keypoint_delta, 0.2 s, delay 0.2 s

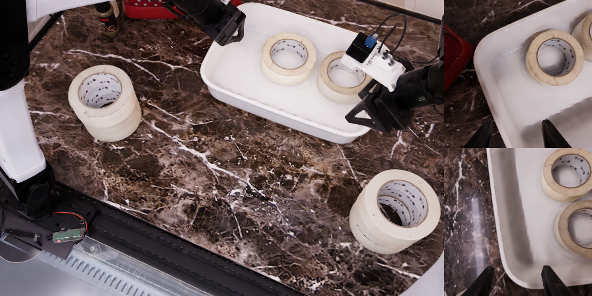R 235 585 376, -50 83 27, 55 6 84, 50. L 9 590 557, 41 85 33, 66 -2 -75, 50. Camera 717, 0 89 45, 100 0 0

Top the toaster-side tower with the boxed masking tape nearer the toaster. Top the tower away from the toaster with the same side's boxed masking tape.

R497510549509509493512505502 L553508520496504500488500505
